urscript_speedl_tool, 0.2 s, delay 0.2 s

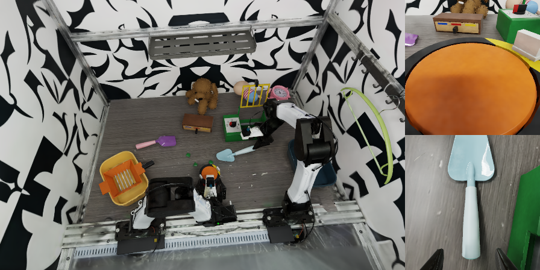R 225 861 528, -45 89 -12, -26 0 96, 49. L 15 903 351, -2 26 96, 100 0 2, 85. Camera 940, -2 83 56, 100 2 0

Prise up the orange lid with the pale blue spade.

speedl(in_tool([-0.011, 0.000, 0.061, 0.06, 0.07, 0.00]), a=5) # right
rq_move(107) # right
speedl(in_tool([0.000, 0.000, 0.000, 0.00, 0.00, 0.00]), a=5) # left
rq_move(193) # left
